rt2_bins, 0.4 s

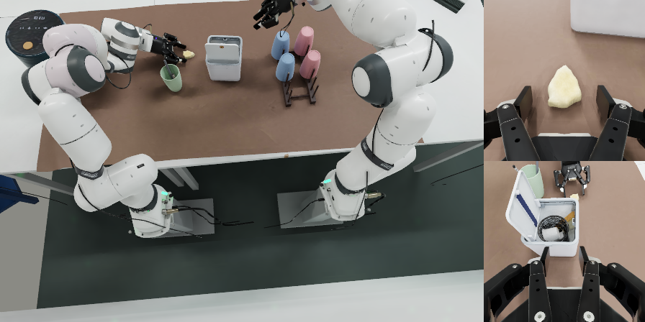R 590 -88 229, 0 73 -69, 99 -8 -9, 43. L 637 228 16, 2 -82 -57, -100 -2 0, 73. Camera -221 28 1098, 29 -2 -96, -8 -100 -1

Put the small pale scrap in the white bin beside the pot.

0 103 100 134 128 129 127 127 129 128 127 128 127 128 43
